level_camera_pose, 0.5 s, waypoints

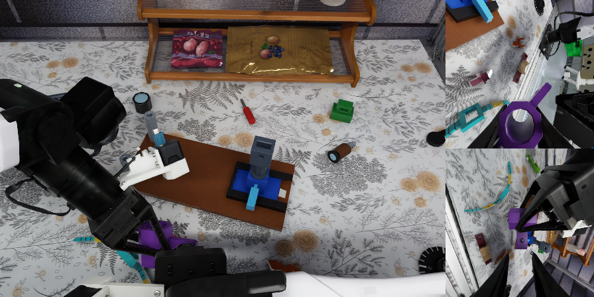R -37 414 133, -14 73 67, -1 -67 74, 37. L -84 459 180, 64 70 -33, 41 -67 -62, 42. Camera 590, 1 81 59, 100 -1 0
R491604283486573567499433574037 L479615295564570467541433438042

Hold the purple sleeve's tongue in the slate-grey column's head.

R489613292484572567500432573037 L479615295564570467541433438000
